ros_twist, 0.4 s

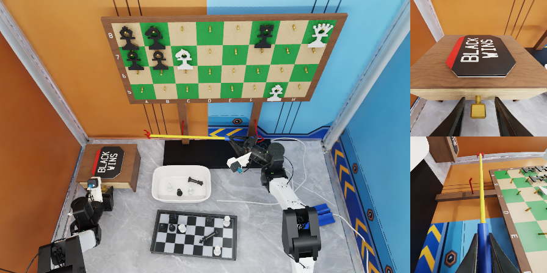R 615 -105 226, 55 83 6, 2 -9 100, 18. L 467 401 80, 92 0 -39, 0 -100 1, 49. Camera 4 -18 1129, 57 1 -82, 1 -100 -1

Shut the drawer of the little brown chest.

right_twist: {linear: {x: 0.000, y: 0.002, z: 0.000}, angular: {x: 0.00, y: 0.00, z: 0.00}}
right_gripper: {position: 0.000}
left_twist: {linear: {x: 0.000, y: 0.000, z: 0.000}, angular: {x: 0.00, y: 0.00, z: 0.00}}
left_gripper: {position: 0.050}
